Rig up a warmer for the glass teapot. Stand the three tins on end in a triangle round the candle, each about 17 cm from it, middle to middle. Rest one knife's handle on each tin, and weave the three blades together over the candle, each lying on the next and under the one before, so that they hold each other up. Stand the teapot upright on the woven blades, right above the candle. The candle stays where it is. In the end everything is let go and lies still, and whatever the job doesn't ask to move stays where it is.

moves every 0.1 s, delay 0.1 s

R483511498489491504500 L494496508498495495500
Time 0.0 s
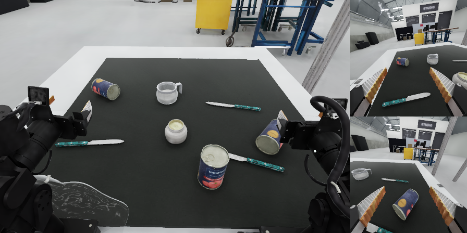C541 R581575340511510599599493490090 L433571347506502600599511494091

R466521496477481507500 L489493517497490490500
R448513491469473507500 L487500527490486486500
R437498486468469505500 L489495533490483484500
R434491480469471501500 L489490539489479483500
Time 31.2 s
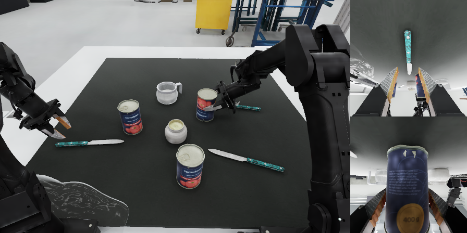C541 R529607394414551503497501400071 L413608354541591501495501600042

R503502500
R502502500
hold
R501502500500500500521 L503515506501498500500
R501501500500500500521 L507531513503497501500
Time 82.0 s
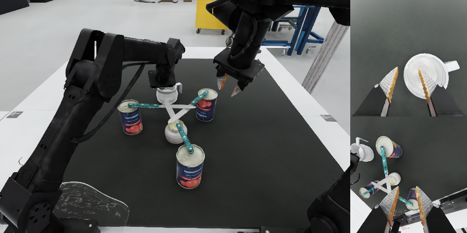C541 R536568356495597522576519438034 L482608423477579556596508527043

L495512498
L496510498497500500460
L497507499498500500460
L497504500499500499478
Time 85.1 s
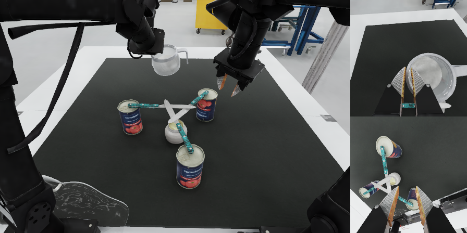C541 R536568356495597522576519438034 L483559398512566574599501483011

L533464430502528505490
L531479439501524503490
L522492464503515499490
L515498484505509496490
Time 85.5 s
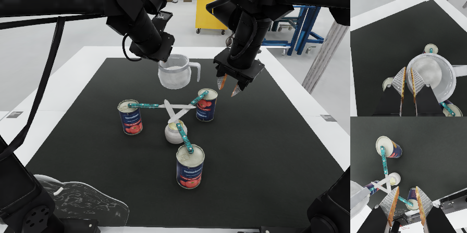C541 R536568356495597522576519438034 L492560377523574563590509457011

L505514491500504499490
L502525492496503501490
L506509497499503498490
L510496501502503496490
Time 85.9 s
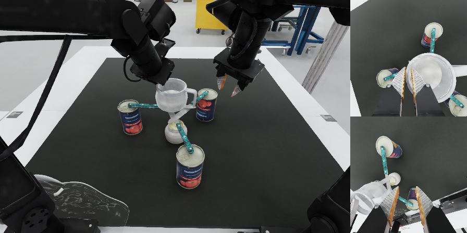C541 R536568356495597522576519438034 L490575371518583553587512452011

L513480504506503493490
L514475504507502492490
L514475504507502492490
L514475504507502492490
L511476505507501492490
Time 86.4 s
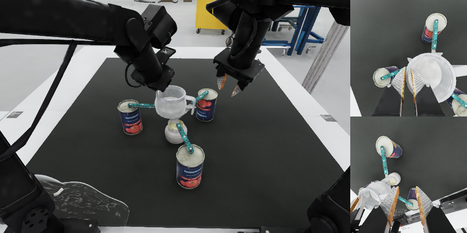C541 R536568356495597522576519438034 L490578370517584551586512451011

L509477505506501493490
L507479504506501494490
L505481502505501496490
L504483502504500497490
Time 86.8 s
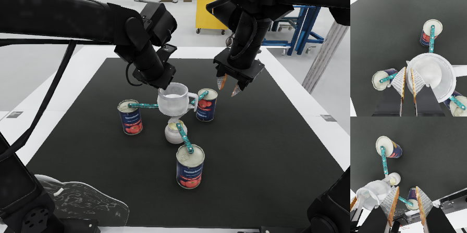C541 R536568356495597522576519438034 L491576371521582553586510450011

L503489501502500498490
L502494501
L501498501
hold
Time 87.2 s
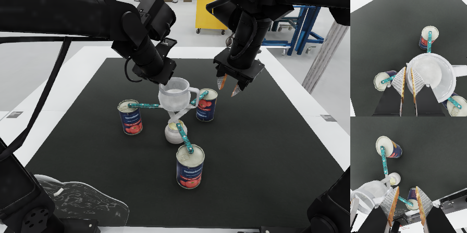C541 R536568356495597522576519438034 L492572372523580555586509450011

hold
hold
hold
L499502499
